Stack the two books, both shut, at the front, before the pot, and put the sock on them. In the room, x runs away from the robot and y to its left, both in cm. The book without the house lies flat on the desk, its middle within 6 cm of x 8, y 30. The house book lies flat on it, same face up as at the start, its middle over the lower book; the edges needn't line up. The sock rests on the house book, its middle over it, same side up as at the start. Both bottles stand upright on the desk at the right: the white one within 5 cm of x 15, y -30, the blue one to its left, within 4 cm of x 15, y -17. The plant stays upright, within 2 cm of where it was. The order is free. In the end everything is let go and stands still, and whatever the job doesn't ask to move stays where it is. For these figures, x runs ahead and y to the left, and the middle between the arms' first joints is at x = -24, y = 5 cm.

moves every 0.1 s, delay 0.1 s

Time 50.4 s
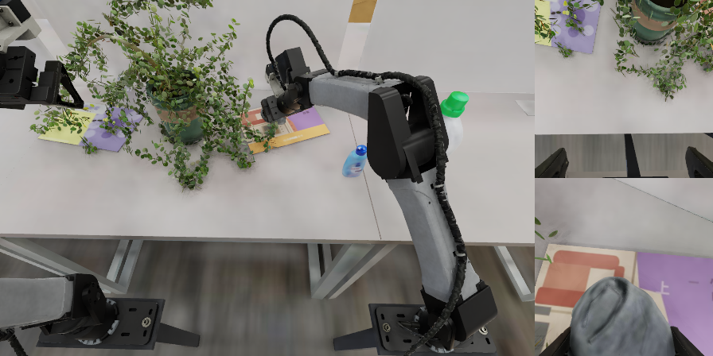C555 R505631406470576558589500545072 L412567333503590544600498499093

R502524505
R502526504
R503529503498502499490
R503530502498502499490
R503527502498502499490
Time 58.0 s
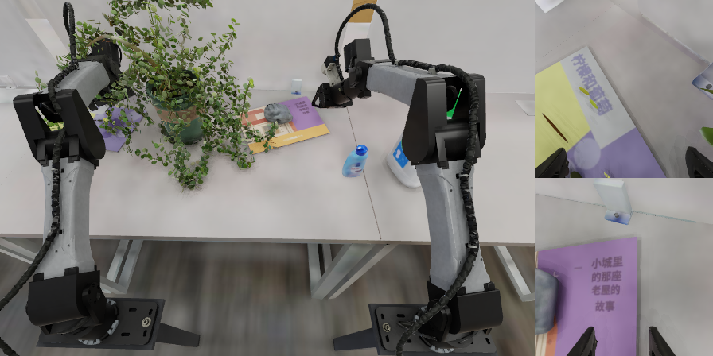C555 R541631417461576553591525532042 L368635421440569541566513574093

L500522501503498502500
L498520501503498502500
L497520500503499501500
L499525495
L501525492497501500500
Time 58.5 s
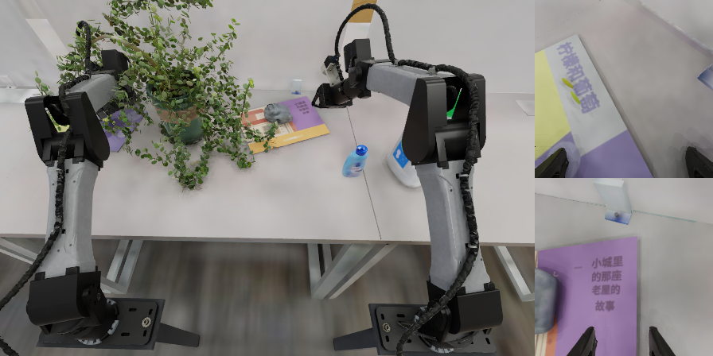C555 R541631417461576552591525532042 L367640424437563545563508577093

L502525489493501499500
L503525473491502498500
L503526458490502498500
L502526446489502498500
L503527444489503497500
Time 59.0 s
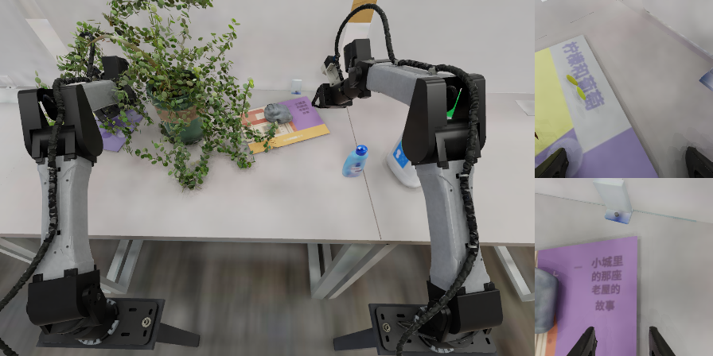C555 R541632417461576552591525532042 L368640418436561547562505578093

L501528458489503498500
L499529459488503497500
L497529458488503497500
L497530452487503497500
L497531458486502496500
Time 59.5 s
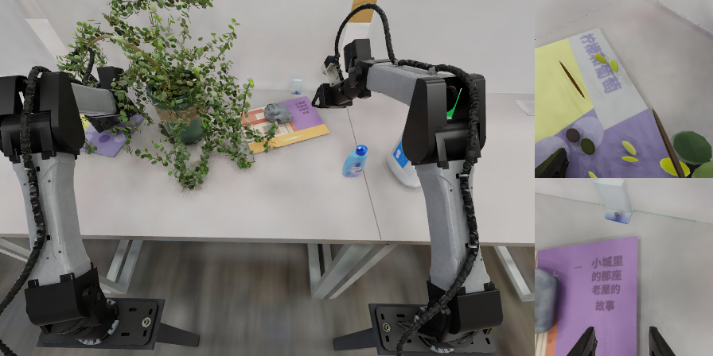C555 R541632417461576552591525532042 L369640410436558550563503578093

L497532461485502497500
L497533461484502497500
L497534458484502496500
L497534458484501496500
L497535459483501496500
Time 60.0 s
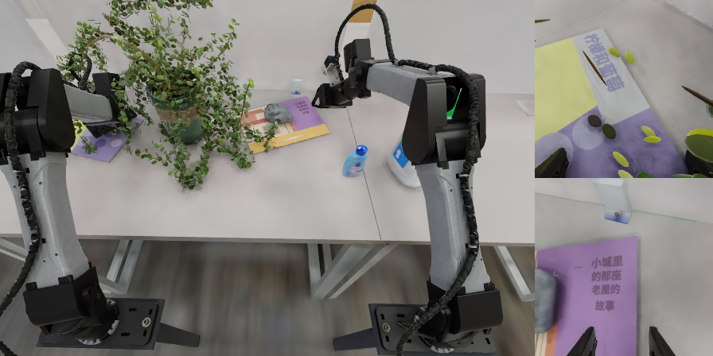C555 R541632417461576552591525532042 L369640406436557551563502577093

L497535459483501496500
L498535458483501496500
L498536458482501496500
L498536461482501496500
L498537464482501496500
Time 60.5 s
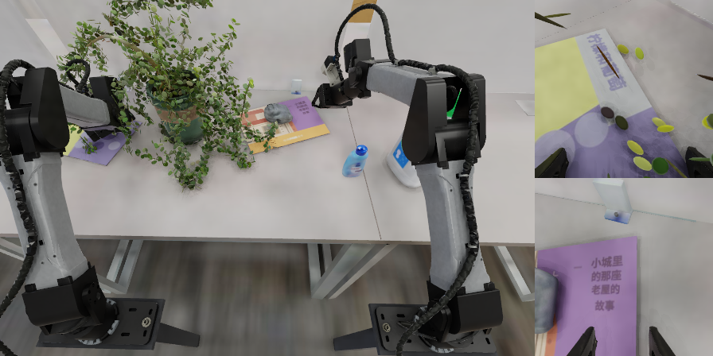C555 R541632417461576552592525532042 L368640403436556552563501577093

L498538464481501496500
L498538464481501495500
L500500500500500500500
hold
L500502499
L499502498
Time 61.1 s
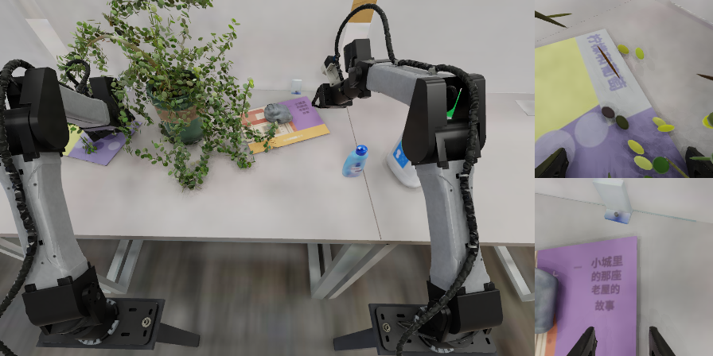C555 R541632417461576552592525532042 L368640403436556552563501577093

L498502497
L498502497
L498502497
L499502498
L500502498
L500502498
L500502498
L500502498
L500502498
L500502498
L500502498
L500502498
L500502498
L500502498
L500502498
L500502498
L500502498
L500502498
L500502498
L500502498
L500502498
L500502498
L500502498
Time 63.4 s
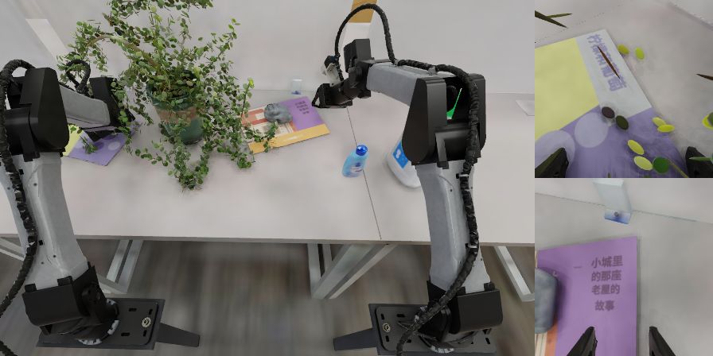C555 R541632417461576552592525532042 L368640403435556552563501577093

L500502499
L502499503
L505496509
L507480509
L509463510
L492460512496494503500
L478457515493488505500
L465462520492483508500
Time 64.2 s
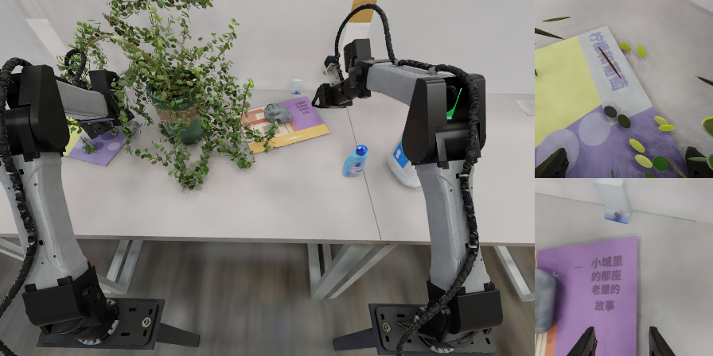C555 R541632417461576552592525532042 L367634405434560545561509579093

L461484514489481508500
L466506500486483506500
L473512491487486505500
L484503489492491504500
L492489496499494503500
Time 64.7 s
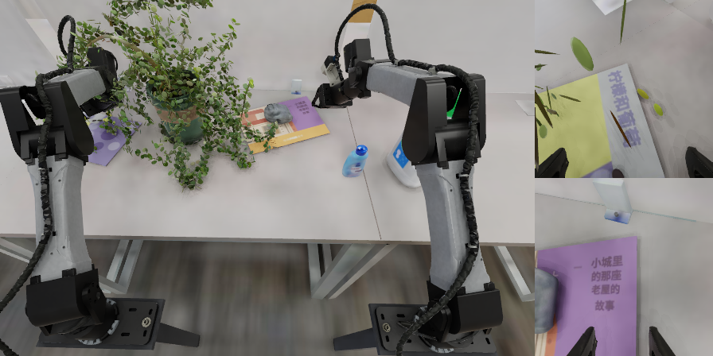C555 R541632417461576552592525532042 L356635409424561524547525585093

L496481503504496503500
L496479508507497504500
L496483509507498504500
L497486508506498503500
L498486509507498503500
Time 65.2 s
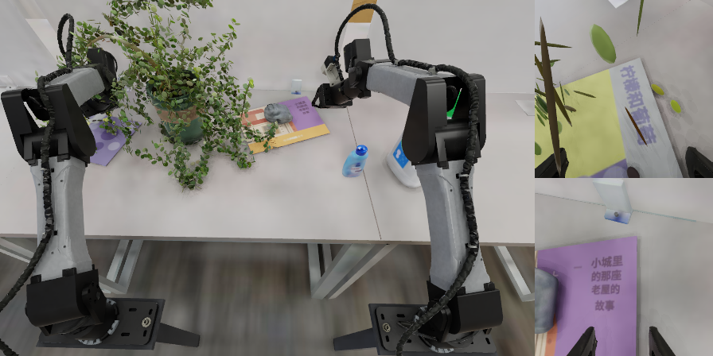C555 R541632417461576552592525532042 L355633408423561521545527585093

L498489508506499502500
L500494505503500501500
L501497504
L501498503
hold
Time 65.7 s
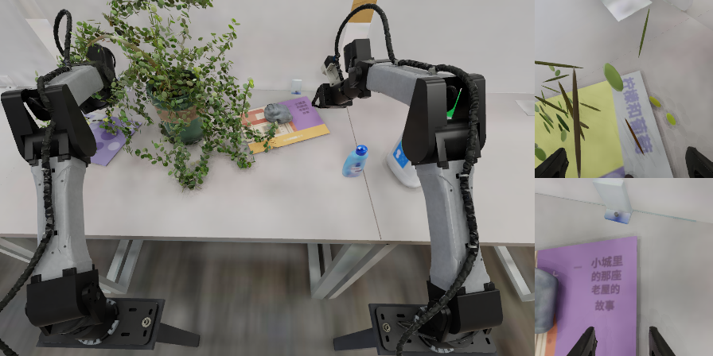C555 R541632417461576552592525532042 L355630410422558523543524587093

hold
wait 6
L499509503499501499500
L498520507499502497500
L499527505498502497500
L502531501497502496500
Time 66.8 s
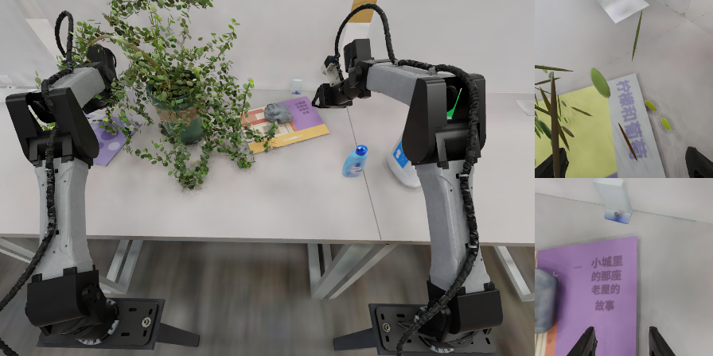C555 R541632417461576552592525532042 L354634412422558523544523587093

L502528497498502497500
L502525496
L502520496
L503519493496502497500
L502519477492500492500
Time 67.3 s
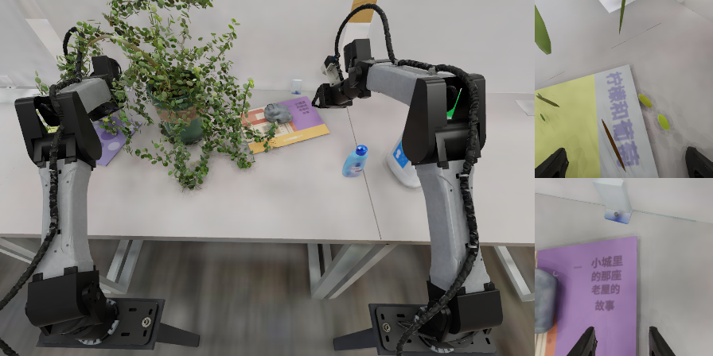C555 R541632417461576552592525532042 L354638413421556526542520588093

L499520462489497488500
L497520449488495485500
L494520441486493483500
L493521436485492482500
L493521434484492481500
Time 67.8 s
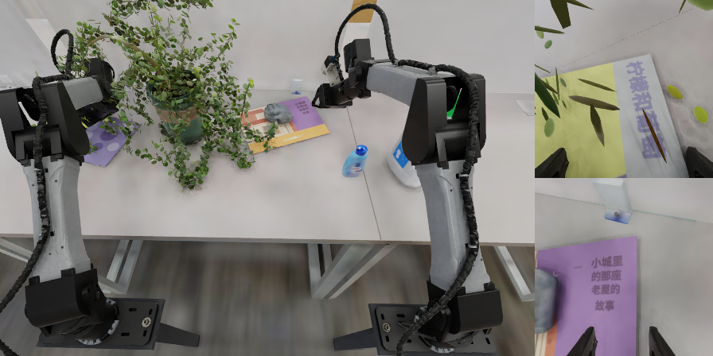C555 R541632417461576552592525532042 L351639403425563520538516591093

L495521433484490482500
L497521432484489482500
L498523432484487482500
L500522431484487482500
L501523430484488482500
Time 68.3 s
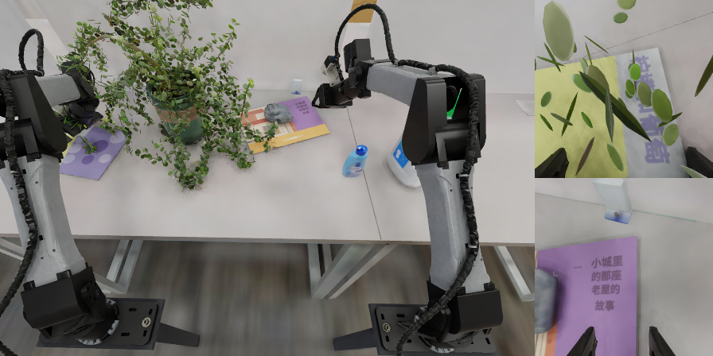C555 R541632417461576552592525532042 L346640389432572509527513596093

L502524431484490482500
L504523435484491482500
L507523446484494484500
L510523449484496485500
L511524451484497486500
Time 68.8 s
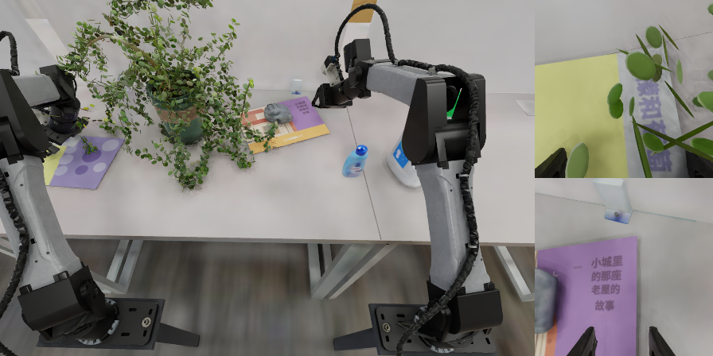C555 R541632417461576552592525532042 L343640379438578502517511598093

L511525449484497486500
L511524450484497486500
L511524451483498486500
L511523451483498486500
L512523451483498486500
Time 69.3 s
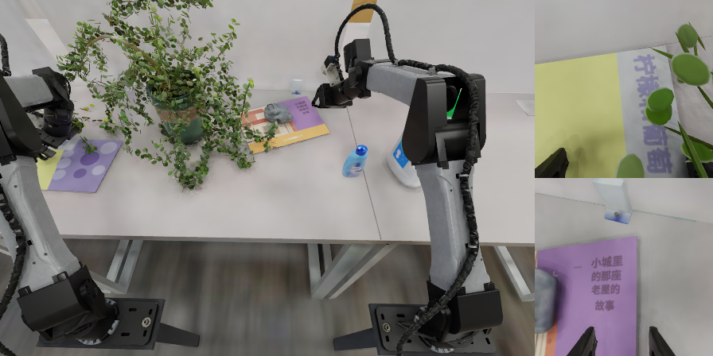C555 R541632417461576552592525532042 L342640376440580501515510598093

L512524450483498486500
L512524453483498486500
L513523456483499487500
L514523458483500488500
L514523458483500488500
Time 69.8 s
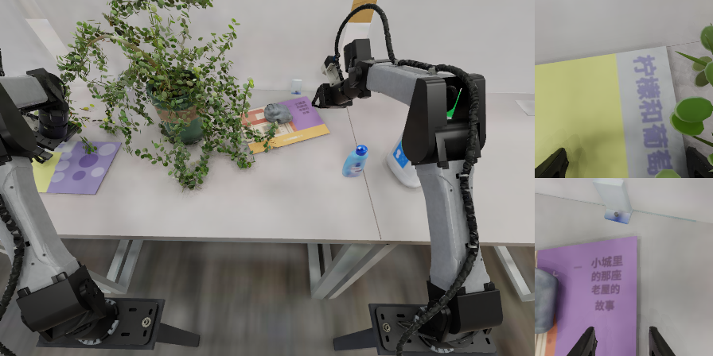C555 R541632417461576552592525532042 L341640374442581500514510599093

L500500500500500500500
hold
hold
L500501497
L501501497
L501501497
L501501497
L501501497
L501501497
L501501497
L501501497
L501501497
L501501497
L500501498
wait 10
L502496505
L504492512
L503473512501502500500
L504456509502504500500
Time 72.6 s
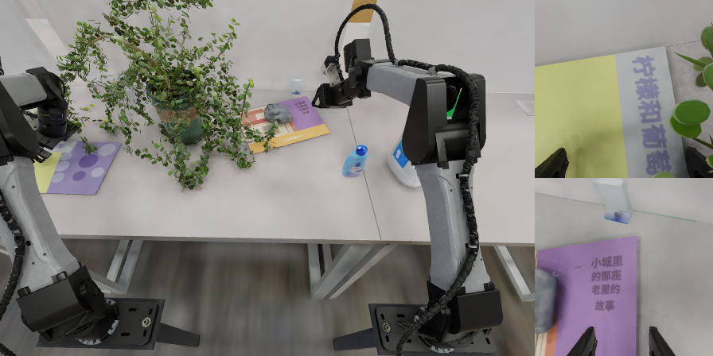C555 R541632417461576552592525532042 L341639374443582497514513598093

L500459505504517497500
L497463506508530495500
L490468507512539494500
L482471513516544494500
L479474522518548494500
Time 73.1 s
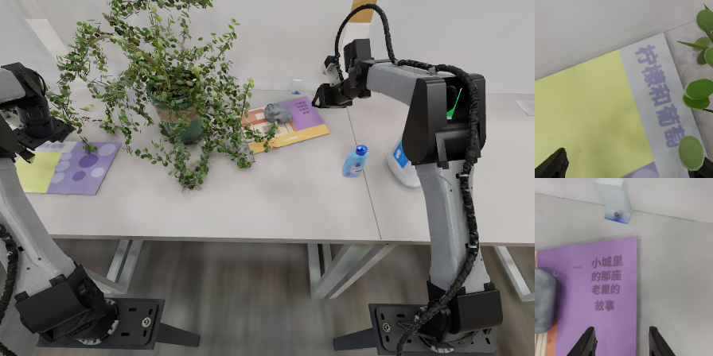C555 R541632417461576552592525532042 L340635367455589509541511590093

L483478525518551494500
L488478526519553494500
L491477524519553495500
L491477523519553495500
L491481522518553494500
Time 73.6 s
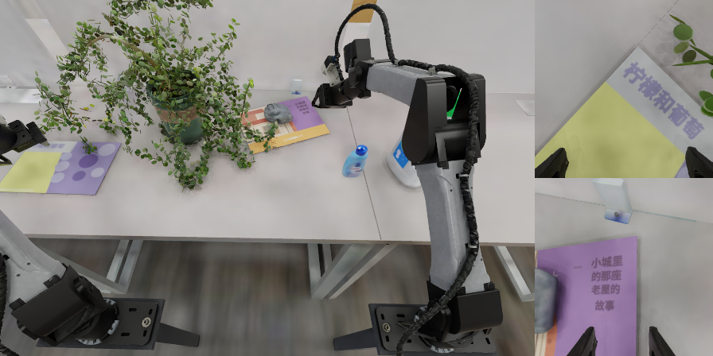C555 R541632417461576552592525532042 L330633367482590539582492557093

L497491516514550493500
L504497510511546492500
L513496507509536492500
L517493507508528493500
L519491507507519495500
